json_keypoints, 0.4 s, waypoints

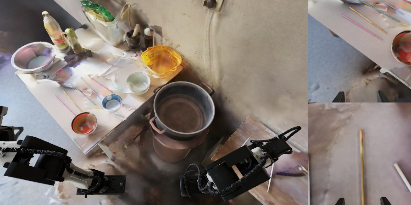R 135 -518 60, 27 -57 -78, -84 -53 9, 38. L 165 522 252, 70 -5 -71, -8 -100 -1, 34. Camera -90 10 877, 52 -1 -86, 0 -100 2
{"right": {"points": [102.1, -449.5, 153.2, 158.8, -502.4, 57.2, 110.3, -532.9, 62.6]}, "left": {"points": [81.4, 528.0, 338.1, 163.1, 495.4, 252.0, 167.5, 549.2, 252.7]}}

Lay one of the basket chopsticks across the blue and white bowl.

{"right": {"points": [100.8, -472.8, 149.9, 161.2, -527.4, 57.0, 111.8, -558.8, 61.9]}, "left": {"points": [81.6, 528.1, 337.9, 163.2, 495.1, 251.9, 167.6, 549.4, 252.5]}}
